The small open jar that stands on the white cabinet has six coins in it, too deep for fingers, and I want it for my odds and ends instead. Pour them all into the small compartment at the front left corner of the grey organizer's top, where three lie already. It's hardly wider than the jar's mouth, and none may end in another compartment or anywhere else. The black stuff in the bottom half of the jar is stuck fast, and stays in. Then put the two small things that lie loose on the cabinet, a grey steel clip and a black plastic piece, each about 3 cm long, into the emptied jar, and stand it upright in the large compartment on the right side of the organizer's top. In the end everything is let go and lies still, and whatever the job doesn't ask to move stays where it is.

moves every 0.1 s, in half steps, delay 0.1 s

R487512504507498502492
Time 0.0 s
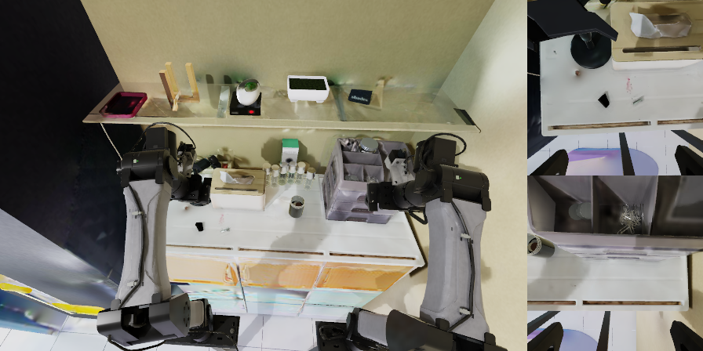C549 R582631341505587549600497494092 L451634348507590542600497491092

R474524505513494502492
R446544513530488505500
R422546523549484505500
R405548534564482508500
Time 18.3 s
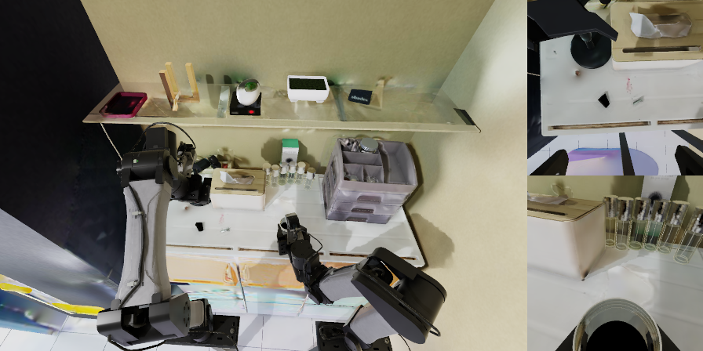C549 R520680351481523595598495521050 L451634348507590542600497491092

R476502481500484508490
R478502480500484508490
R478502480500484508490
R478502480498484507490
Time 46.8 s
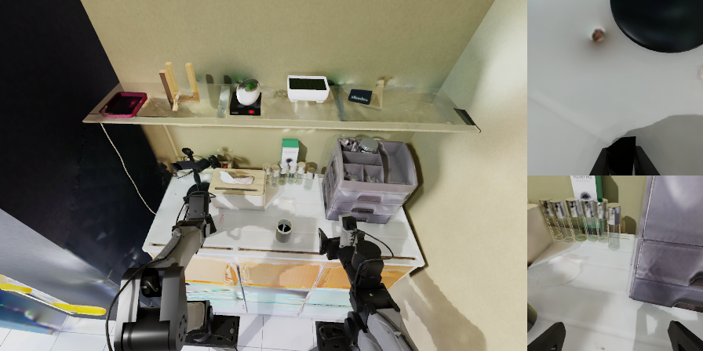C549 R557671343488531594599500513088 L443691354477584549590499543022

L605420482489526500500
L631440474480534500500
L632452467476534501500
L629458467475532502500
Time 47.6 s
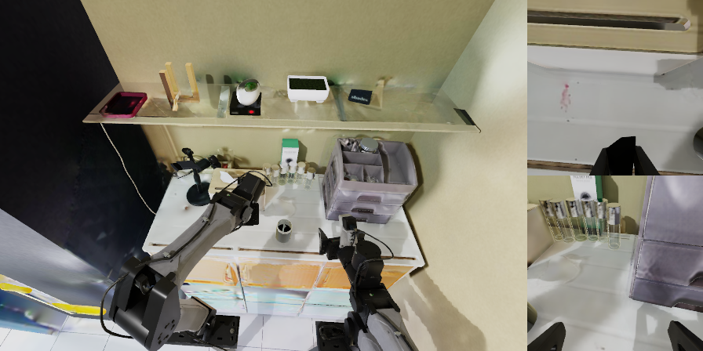C549 R557671343488531594599500513088 L487670353500590545600501499022

L629458467472536502500
L626464467472536502500
L624468464470536504500
L583500464474528505500
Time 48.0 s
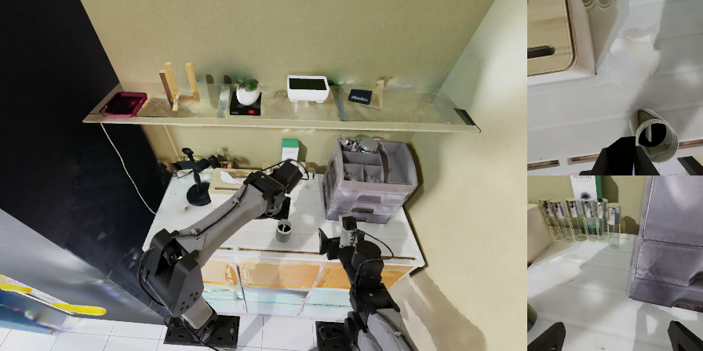C549 R557671343488531594599500513088 L512662352509593536598499478022

L541528468480518505500
L505542470484508507500
L496540479487504507500
L496530487491502506500
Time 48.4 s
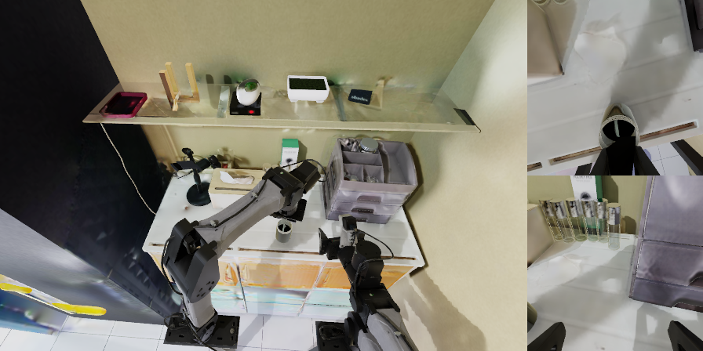C549 R557671343488531594599500513088 L520664349511595528595498469022

L500520492494502503500
L502516493
L502514493
L502512493
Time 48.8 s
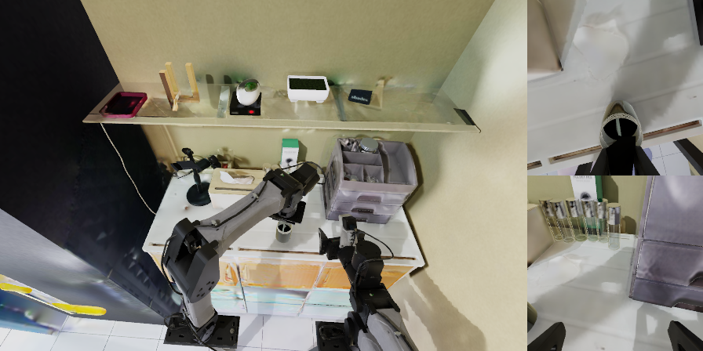C549 R557671343488531594599500513088 L520665349510596527595499469022

L502512493
L503510494
L502510493
L502510493
L502510493
L503510494
L502510493
L500510494
L500510494
L500510494
L501510496
L501510496
L501508496
L501508496
L501508496
L501508496
L501508496
L501508496
L501508496
L500508497
L500506497
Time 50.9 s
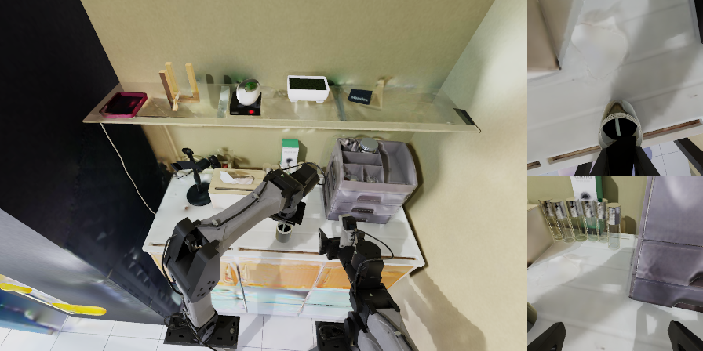C549 R557671343488531594599500513088 L520666348510596526595499469022

hold
hold
hold
L501508499
L500518497
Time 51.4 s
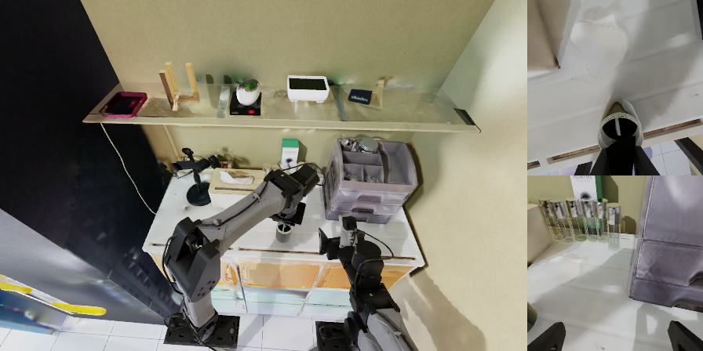C549 R557671343488531594599500513088 L520667348510596525595499469022

L499526499
L500528500503502500500
L503520503
L506512506506500497500
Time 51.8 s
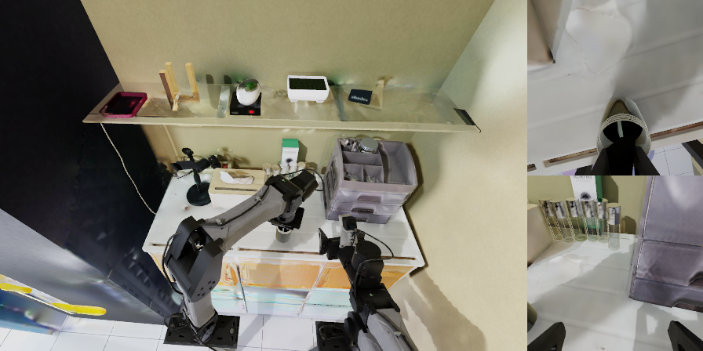C549 R557671343488531594599500513088 L519674347507597523595500468021

L507500507507500496500
L506492509507500496500
L503490506506500497521
L500488506506500497521
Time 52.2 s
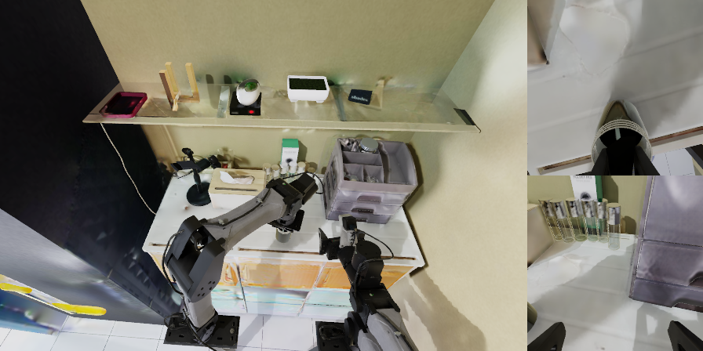C549 R557671343488531594599500513088 L519675347508597524595500468026

L499488504504498499512
L499490504504498499505
L499490504504498499505
L497490503504498499505
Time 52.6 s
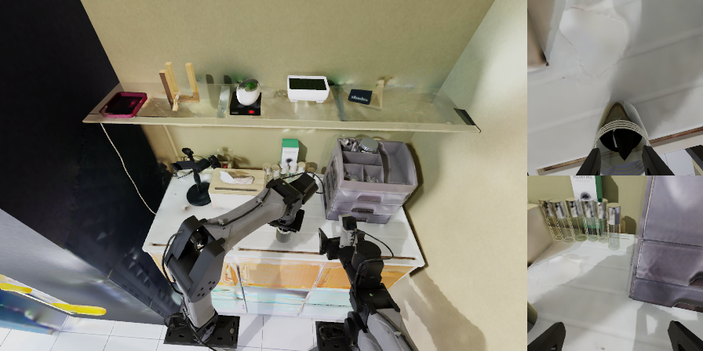C549 R557671343488531594599500513088 L520675347509597524595500468037

L497490503504498499505
L497490503504498499505
L499478504504498499505
L499466504504498499505
R486500494 L496436504504498499505
R472500488500496500500 L493406504504498499505
R437500469499492501500 L452396502506494497540
R416506453496490501500 L407406496507490499540
R399516448493490501500 L360416488507486502540
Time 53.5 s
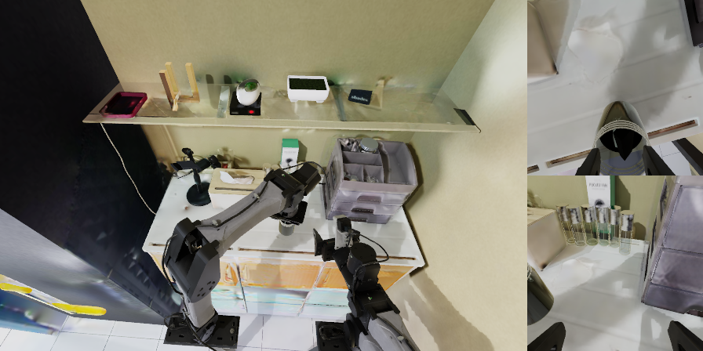C549 R549669340481528594598499520088 L520665349511596527595498468038

R406524452490498498500 L340408485513484499540
R417528469490506496500 L340408482514488497540
R424520488494512497500 L349416479513490499540
R453498523503518503500 L352424479511492500540
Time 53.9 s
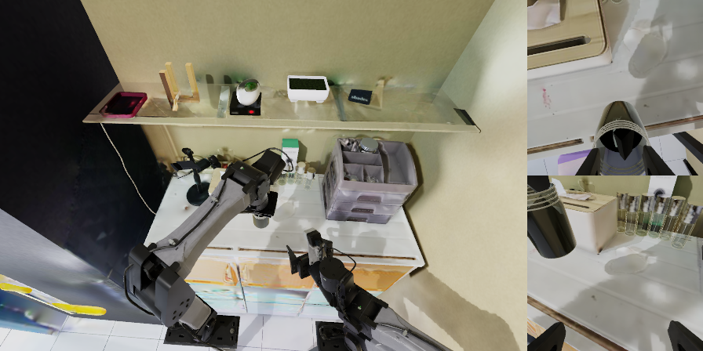C549 R528674330467534588593497536088 L496652349509594533597498478038

R470478549510518513500 L356428478511492500540
R486472552512516516500 L357426477513494499540
R489468544512512516500 L360422477514496497540
R491466528511506514500 L377424485513498496540
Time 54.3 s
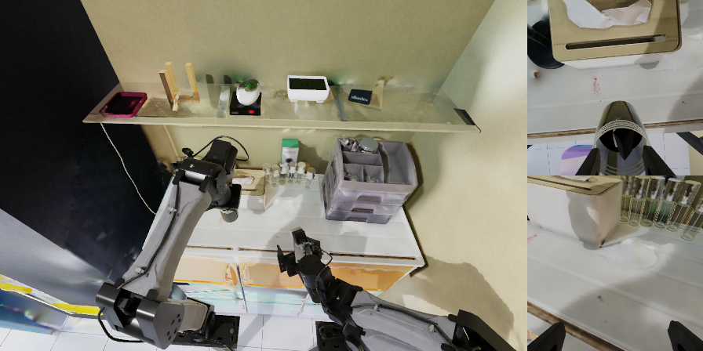C549 R523678334473537589595494531088 L471644349505593537599500488038

R493470518508504511500 L393430493511500495540
R494476511507502507500 L429446493507504496540
R494482508504502504500 L456464495503506494540
R494486508 L487478496501508496540
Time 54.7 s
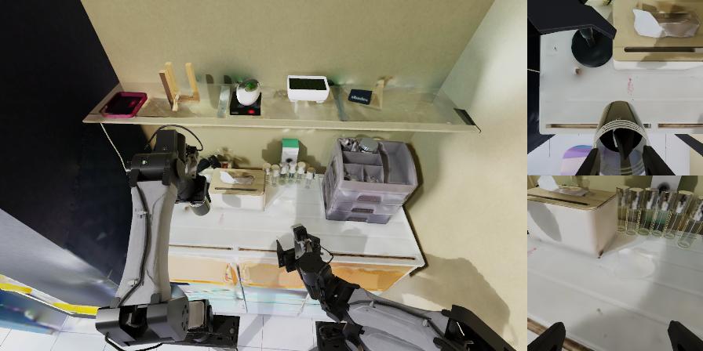C549 R522676336473533591596497529088 L452636349503591541600498495038

R496488507 L502480493504508496540
R496490507 L503478492506504497540
R496490507 L502476493506502497540
R496490507 L500476494507500499540
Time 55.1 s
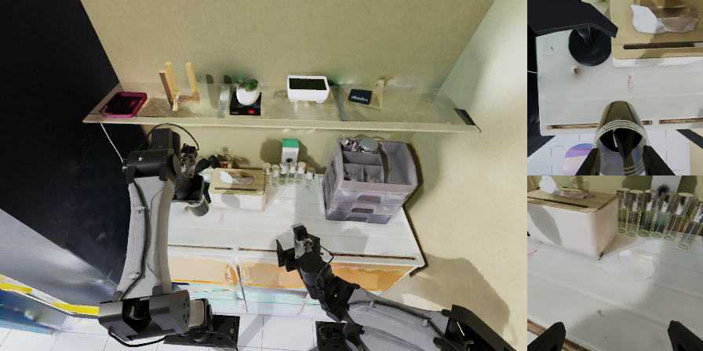C549 R522675336473532591596498529088 L451637349506592539600497491038

R496492507 L499476496507498499540
R496492507 L499476496507498499540
R497492506 L499476496507498499540
R497490506 L499476496507498499540
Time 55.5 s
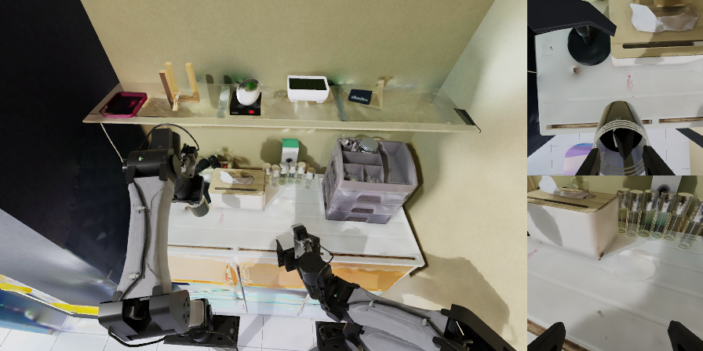C549 R522675336473532591596498529088 L451637349506592539600497491038

R497490506 L499474496507498499540
R497490506 L499476496507498499540
R497490506 L499478496507498499540
R497490506 L499484496506498497540
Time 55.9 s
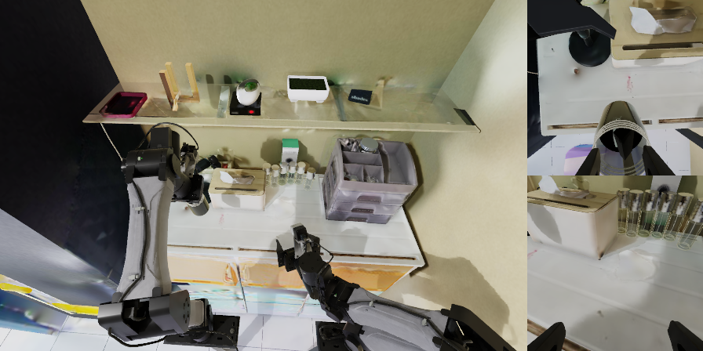C549 R522675336473532591596498529088 L451636349506592539600497491038

R497492506 L499484496506498497540
R500498503 L499484496506498497540
L499484496506498497540
L499484496504498499540
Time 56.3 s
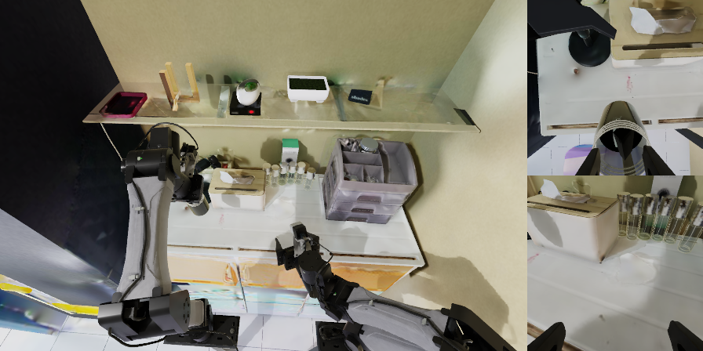C549 R521674337473531591596498529088 L451636349507592540600497491038

L499484496504500499540
L500484497506500500540
L500486497504500499540
L500488497504500499540
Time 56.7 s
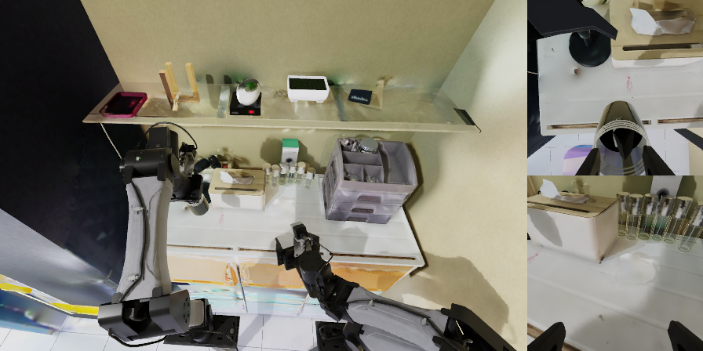C549 R521674337473531591596498529088 L451635349507591540600497491038

L500488497504500499540
L500488497506500500540
L500488497506500500540
L500488497506500500540
L503494497503500500540
L506498497503500500540
L516516499500502500540
L525532500497504503540
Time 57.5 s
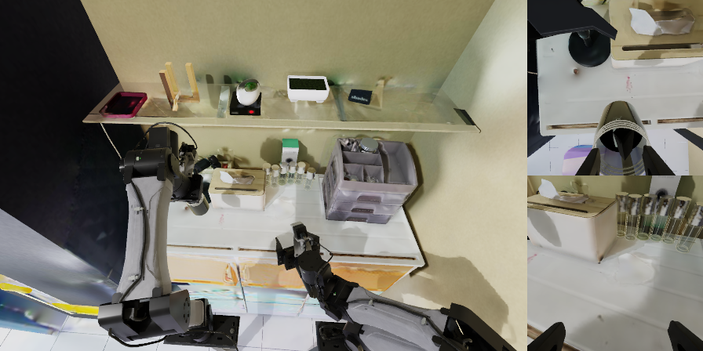C549 R522674337474531591596498528088 L451636349507592540600496491038

L535550502494506503540
L535552508496504504540
L534552512500500506540
L531552515501500507540
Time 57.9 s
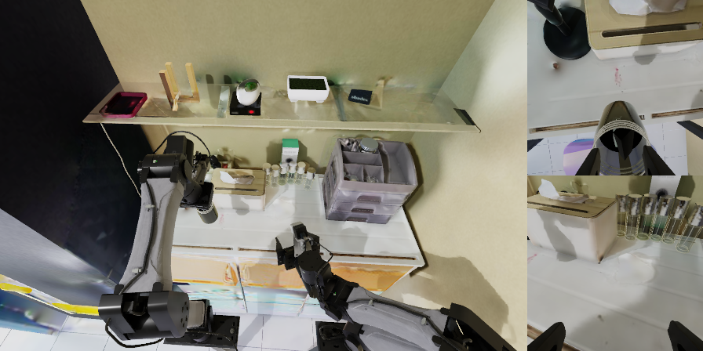C549 R522674337474531591596498528088 L459646348510595530599494484038

L531552515501500507540
L529552516501500507540
L531554517500498506540
L531558517498498507540
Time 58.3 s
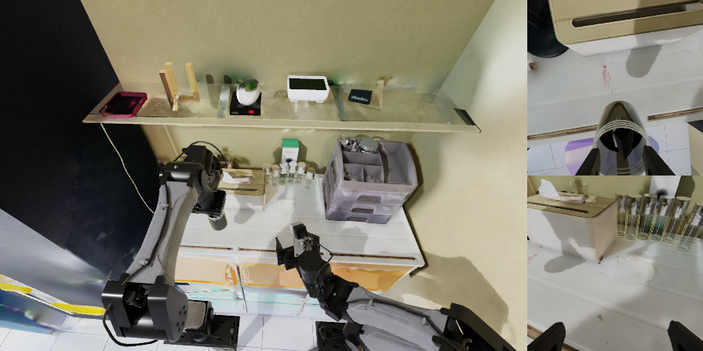C549 R522674337474531591596498528088 L465655348510596527598495480038

L525560517498498507540
L520564517497498506540
L508560517500496506540
L501556516501494504540
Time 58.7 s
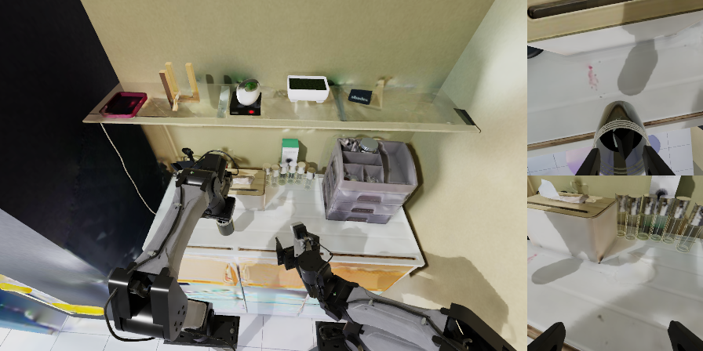C549 R522674337474531591596498528088 L470664348510597523597496478038

L497542514504494504540
L498532513504494504540
L498518513504496504540
L498512510504496504540
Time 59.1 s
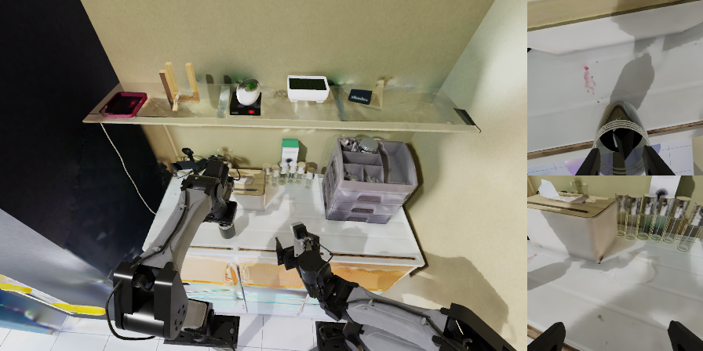C549 R522674337474531591596498528088 L470670349510597523598496478038

L496510507503496506540
L496512504500496506540
L496512501500496506540
L496512501500496506540
